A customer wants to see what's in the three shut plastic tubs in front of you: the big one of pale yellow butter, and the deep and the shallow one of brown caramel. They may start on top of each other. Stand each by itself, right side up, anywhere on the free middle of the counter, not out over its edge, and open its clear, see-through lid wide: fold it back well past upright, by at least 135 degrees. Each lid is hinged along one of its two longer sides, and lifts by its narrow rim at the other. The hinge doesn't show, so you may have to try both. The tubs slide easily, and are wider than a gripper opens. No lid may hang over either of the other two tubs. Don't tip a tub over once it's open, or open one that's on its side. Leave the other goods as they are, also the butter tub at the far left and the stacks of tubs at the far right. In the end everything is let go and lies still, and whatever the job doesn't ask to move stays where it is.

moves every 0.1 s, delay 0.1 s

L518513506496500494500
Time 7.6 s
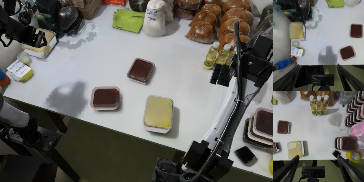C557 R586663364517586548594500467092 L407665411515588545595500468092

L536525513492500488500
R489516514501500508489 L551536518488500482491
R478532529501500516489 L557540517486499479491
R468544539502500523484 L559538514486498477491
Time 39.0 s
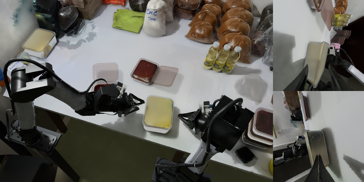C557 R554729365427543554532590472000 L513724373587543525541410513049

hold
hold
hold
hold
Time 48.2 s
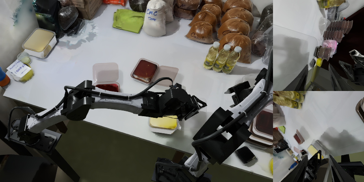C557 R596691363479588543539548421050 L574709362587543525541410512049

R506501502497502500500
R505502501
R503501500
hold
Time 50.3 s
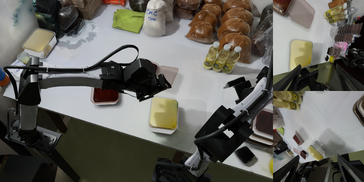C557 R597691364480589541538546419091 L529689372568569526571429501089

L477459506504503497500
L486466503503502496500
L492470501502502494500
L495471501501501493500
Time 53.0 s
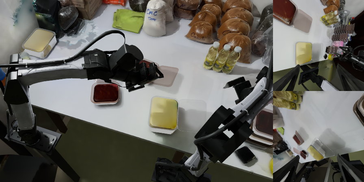C557 R597691364480589541538546419091 L523678373571566526569427496091

done
